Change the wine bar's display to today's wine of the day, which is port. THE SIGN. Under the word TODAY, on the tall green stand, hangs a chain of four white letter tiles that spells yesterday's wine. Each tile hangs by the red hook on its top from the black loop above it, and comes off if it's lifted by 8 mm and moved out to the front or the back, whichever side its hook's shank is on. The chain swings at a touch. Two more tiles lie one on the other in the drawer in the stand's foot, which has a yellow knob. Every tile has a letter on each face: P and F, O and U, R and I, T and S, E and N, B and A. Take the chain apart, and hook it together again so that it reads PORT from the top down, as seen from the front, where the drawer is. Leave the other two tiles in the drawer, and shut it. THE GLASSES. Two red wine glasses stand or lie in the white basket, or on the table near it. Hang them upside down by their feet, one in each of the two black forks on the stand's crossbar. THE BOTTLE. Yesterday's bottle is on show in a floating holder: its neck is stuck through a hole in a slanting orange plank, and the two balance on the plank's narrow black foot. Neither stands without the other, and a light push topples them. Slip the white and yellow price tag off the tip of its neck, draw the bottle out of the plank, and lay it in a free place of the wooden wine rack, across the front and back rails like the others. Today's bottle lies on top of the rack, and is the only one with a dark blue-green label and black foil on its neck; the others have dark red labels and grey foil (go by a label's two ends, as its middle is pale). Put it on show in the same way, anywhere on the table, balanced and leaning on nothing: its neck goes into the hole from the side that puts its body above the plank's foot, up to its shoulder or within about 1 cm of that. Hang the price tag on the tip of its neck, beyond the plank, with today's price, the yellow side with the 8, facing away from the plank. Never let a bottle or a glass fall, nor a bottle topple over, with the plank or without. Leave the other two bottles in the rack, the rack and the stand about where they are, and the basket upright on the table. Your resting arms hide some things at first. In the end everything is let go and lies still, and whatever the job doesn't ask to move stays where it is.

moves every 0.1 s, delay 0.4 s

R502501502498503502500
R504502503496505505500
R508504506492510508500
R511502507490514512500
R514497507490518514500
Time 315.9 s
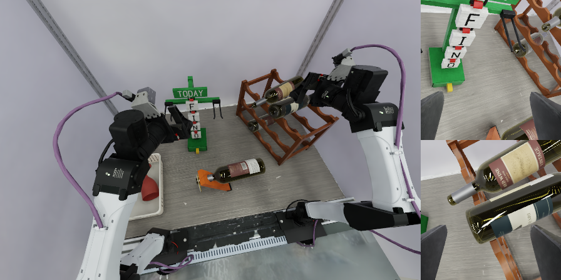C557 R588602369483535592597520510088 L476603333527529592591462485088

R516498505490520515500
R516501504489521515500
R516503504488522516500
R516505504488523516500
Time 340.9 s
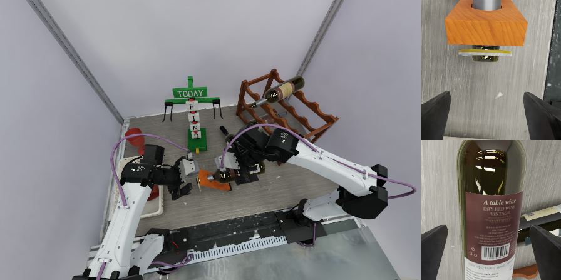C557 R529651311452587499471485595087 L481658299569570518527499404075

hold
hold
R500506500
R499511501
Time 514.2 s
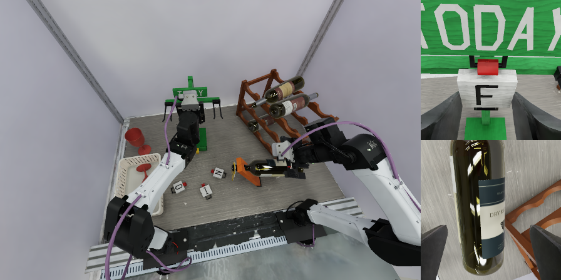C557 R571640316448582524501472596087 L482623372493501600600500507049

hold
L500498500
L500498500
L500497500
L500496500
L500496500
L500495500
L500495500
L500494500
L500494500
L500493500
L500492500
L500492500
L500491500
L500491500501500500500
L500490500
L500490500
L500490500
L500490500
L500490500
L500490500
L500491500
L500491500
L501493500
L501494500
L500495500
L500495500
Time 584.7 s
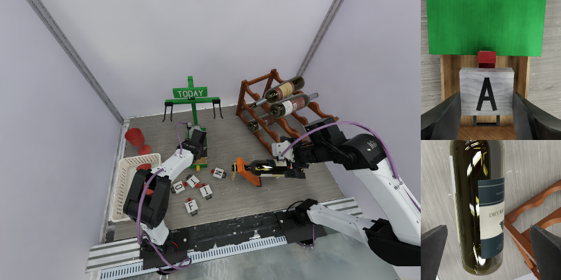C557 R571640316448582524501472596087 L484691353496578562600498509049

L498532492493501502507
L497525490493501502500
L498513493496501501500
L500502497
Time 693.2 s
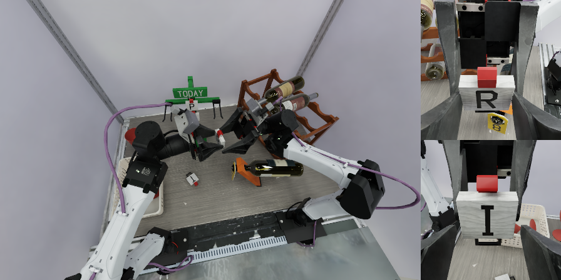C557 R509608317408480465465500594069 L510602318594500535535501406049

hold
hold
R511502504 L489501497
R523505508 L479501493
R534508511 L473504493499498500500
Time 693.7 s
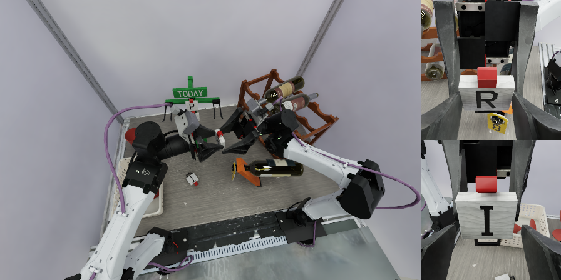C557 R509608317408480465465500594069 L510603317594500535535501406049

R539513509 L472505494499497500500
R535511504499499499500 L479515501498493500500
R530508502499500499500 L483524509497489499500
R522503502497504498500 L486532520497483499500
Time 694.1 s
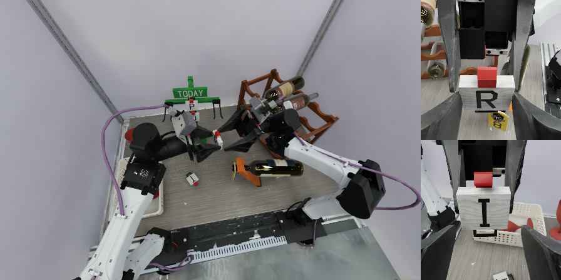C557 R513607321407479468468500595069 L505603317592499538538502408049

R517498503496508498500 L486533529498477499500
R512494503495512497500 L486531535500473498500
R509490503495516497500 L487530537501471498500
R506491507494519496500 L488529536502470498500
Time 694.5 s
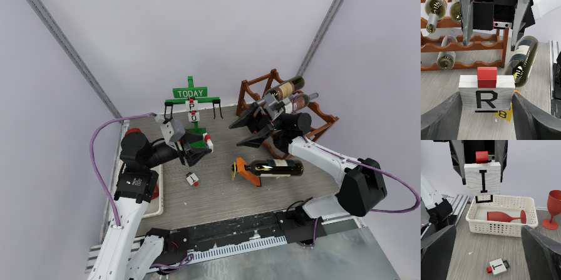C557 R523609326406479472471501596069 L500609317589500545545501411049

R504495512492522494500 L487526537503469498500
R502499515492525492500 L484524537504469498500
R502497514493526490500 L483523536505468498500
R505495510495528488500 L481523536505468498500
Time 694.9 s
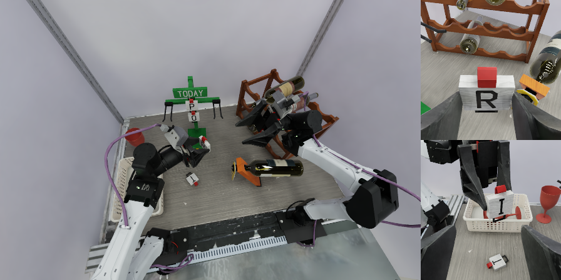C557 R527604325404480481480503598069 L497623325576502565565498424049

R507494504496527486500 L482526535504468498500
R510497501496527484500 L480526533503468498500
R513500501496528482500 L479524531504467498500
R517503501496528481500 L479521528505467498500
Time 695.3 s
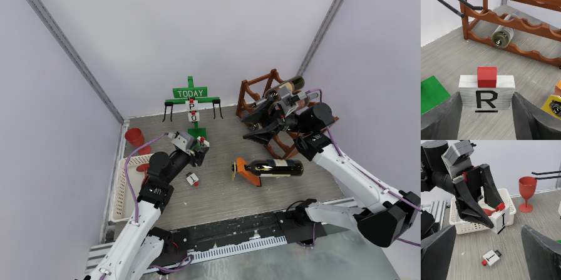C557 R528600328401487508507511599069 L494635334553503585585499447049

R520504500497527480500 L478520527505467498500
R524504499497527480500 L478518526505469498500
R527502498498526480500 L477516526505470497500
R526502498499523481500 L479512526505474497500
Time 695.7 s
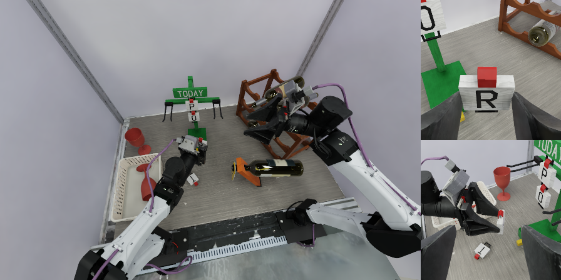C557 R530595327404499529528512595069 L491646340531505595595500469049

R525503501499521483500 L482509527505478497500
R520507504499516485500 L487499534506485497500
R515510504499512488500 L492488538507491497500
R510507502500508491500 L498479535508496496500
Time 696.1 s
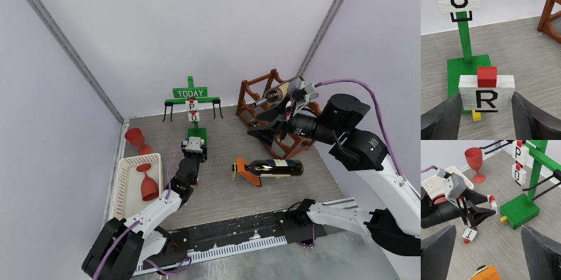C557 R536592325414515549551508586069 L486656347505505600600502495049

R506503500502504495500 L496477533507497496500
R502497499503501498500 L498482529506499497500
R500495499504500500500 L500487528504500498500
R498493498504499501500 L501491525503501498500
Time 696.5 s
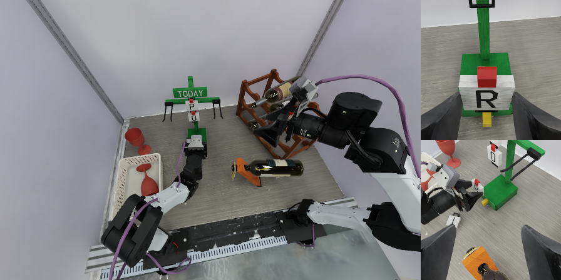C557 R541595326425527560563503578069 L483660354493505600600503507049

R497493498504499501500 L502491522503501499500
R497493498503498501500 L503491517503502499500
R498493499503499502500 L504491517503502499500
R499493500502499502500 L503491517503502499500
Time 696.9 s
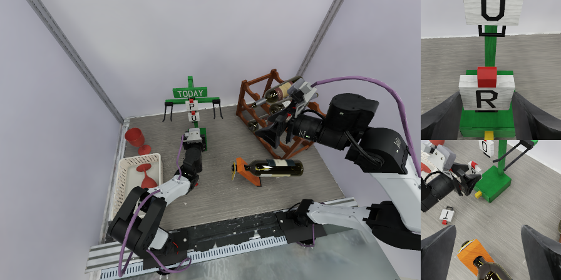C557 R542596327427529562565501576069 L482658360490502600600502510049

R499493500502499502500 L502490519503501498500
R499494499 L502490519503501498500
R499495499 L502491516503501498500
R500496499 L502492513502502499500
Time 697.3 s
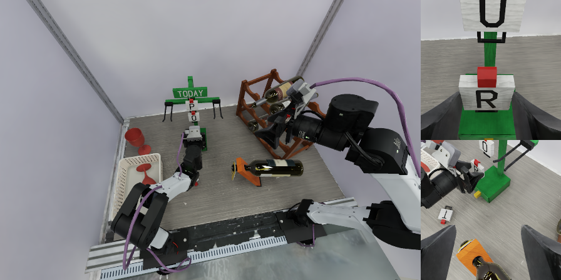C557 R541595326427528562564499576069 L482658363491502600600502509049

R500498499 L502493511
L502493510
L502493510
L502493510
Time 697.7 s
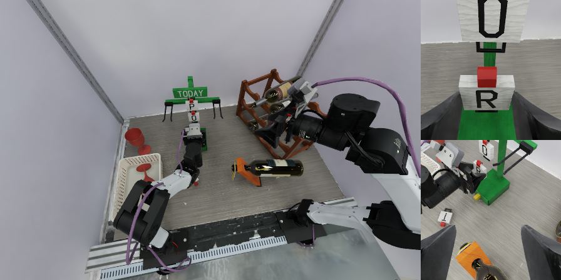C557 R541594326426527562564499577069 L482657365491502600600501509049

L502494509
L501497505
L501501502
hold
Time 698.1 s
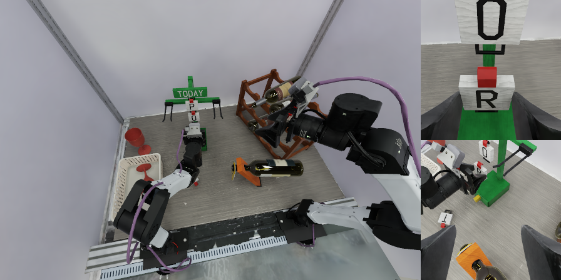C557 R541594326426526562564499577069 L482656366491501600600501509049

hold
hold
hold
hold
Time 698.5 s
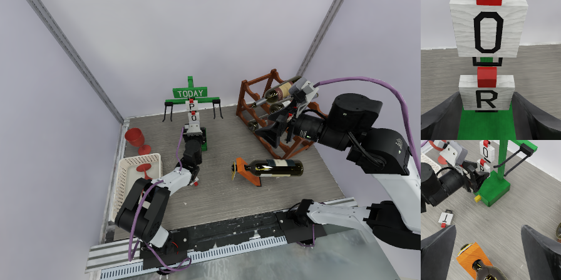C557 R541594326426526562564499577069 L482655368493500600600500507049

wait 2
L500500501
hold
L500500501
L500500502
L499500502
L499500502
hold
L500500501
L501499502
L500500502
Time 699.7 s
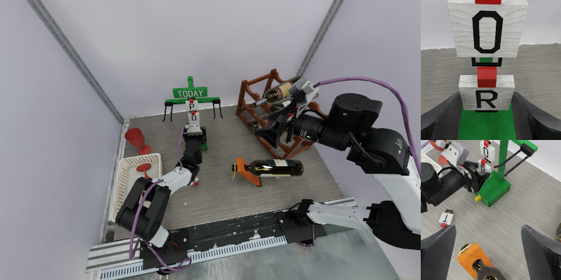C557 R541594326426526562564499577069 L482656368492500600600500508049

L500500502
hold
L501501501
L501500501
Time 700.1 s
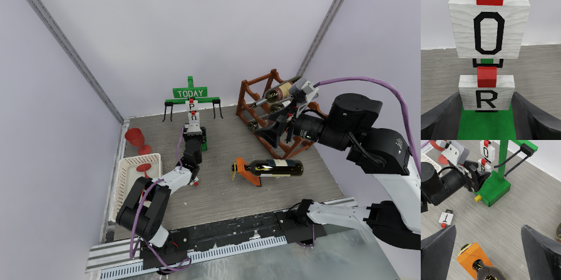C557 R541594326426526562564499577069 L482655369492500600600500508049

L501500502
hold
L501501502
L500502501
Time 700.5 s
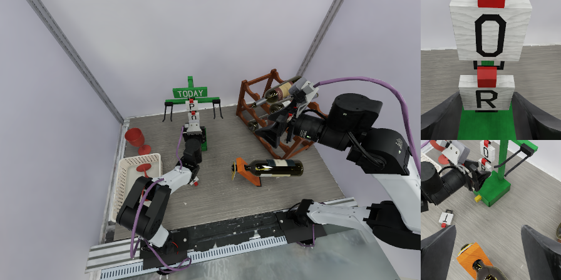C557 R541594326426526562564499577069 L482655369492500600600500508049

L500502501
L500502501
L501502502
L501502502
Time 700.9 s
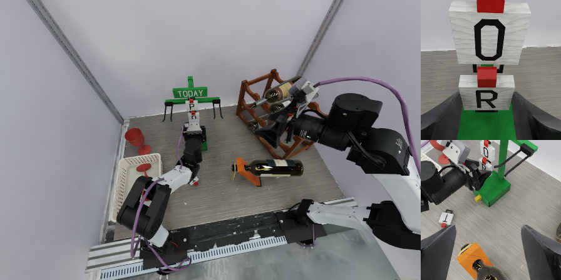C557 R541594326426526562564499577069 L482655370492499600600500508049

L501501502
hold
L500500501
hold
L500501501
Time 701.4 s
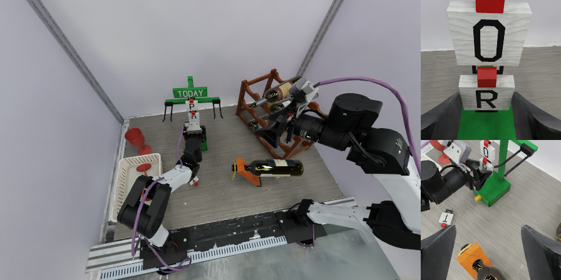C557 R541594326426526562564499577069 L482655370492500600600500508049

L500501502
hold
hold
L500500501
L500500501
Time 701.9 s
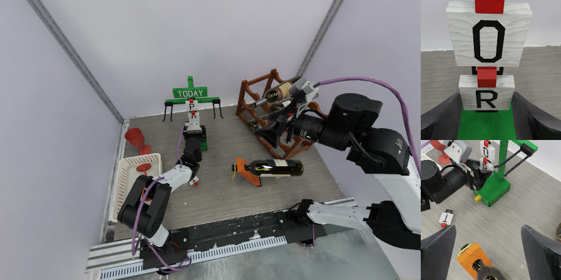C557 R541594326426526562564499577069 L482655371492500600600500508049

L500500502
L500500502
L499499502
hold
L499499501
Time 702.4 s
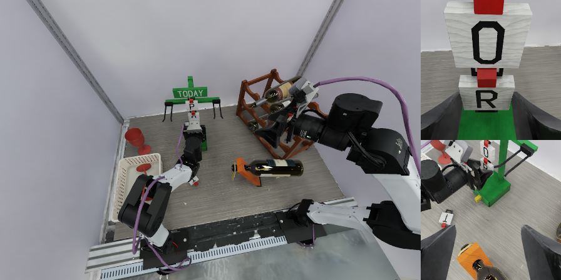C557 R541594326426526562564499577069 L482655371492500600600500508049

L500500501
hold
hold
hold
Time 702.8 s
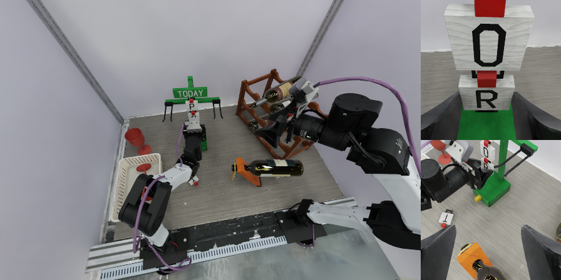C557 R541594326426526562564499577069 L482655372492500600600500508049

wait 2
L500502501
L500504501
L501506502
L500505502
L500502501502500499490
hold
L500500500502500499524
L500500499501500500524
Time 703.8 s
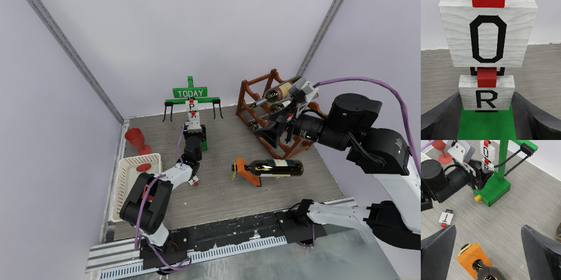C557 R541594326426526562564499577069 L482657372492501600600501508049

L500500499501500500520
hold
hold
hold
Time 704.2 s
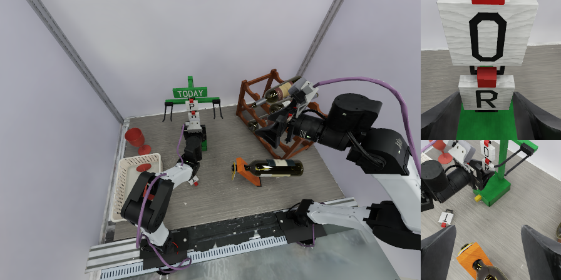C557 R541594326426526562564499577069 L482658373492501600600501508071

L499502498
L500504486
L501504474
L502505463498501502500
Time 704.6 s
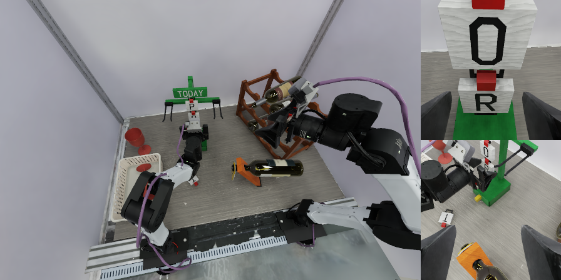C557 R541594326426526562564499577069 L482657373492499600600500508072

L502495458500500502500
L504487461500502506500
L502491466497503511500
L499500472492504517500
